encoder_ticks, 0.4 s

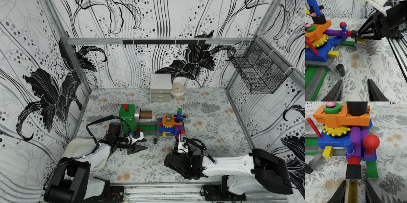R joints 73 80 35 -20 54 61, 210 -90 97, 85 0 -53, -2 -100 -4, 32. L joints -14 75 27 -1 64 44, 214 100 120, 8 -93 -36, -100 -8 0, 38. Camera -125 60 884, 64 -1 -77, -1 -100 0
2875,2961,2451,1826,2657,2747,32,1885,2897,2352,2042,2771,2550,38

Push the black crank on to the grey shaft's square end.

2905,2954,2479,1752,2688,2805,31,1885,2897,2352,2042,2771,2550,37
